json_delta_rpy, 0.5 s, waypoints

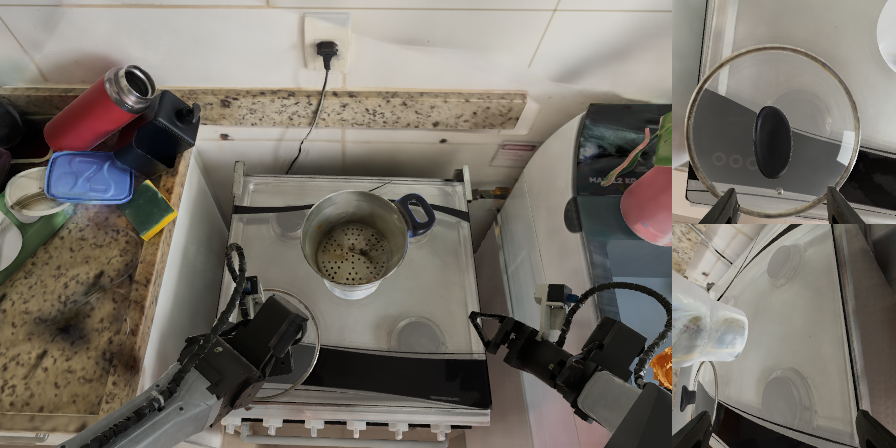R 263 -251 20, 66 53 -53, 0 -71 -71, 93. L 216 129 33, 41 5 -91, 16 -99 2, 59. Camera 35 -4 779, 48 2 -88, 3 -100 -1

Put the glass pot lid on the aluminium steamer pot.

{"right": {"position": {"x": 0.0, "y": 0.1, "z": 0.1}, "rotation": {"roll": 0.0, "pitch": 0.1, "yaw": 0.0}}, "left": {"position": {"x": 7.0, "y": 5.8, "z": -2.8}, "rotation": {"roll": 0.4, "pitch": -1.9, "yaw": 2.9}, "grip": 0.64}}
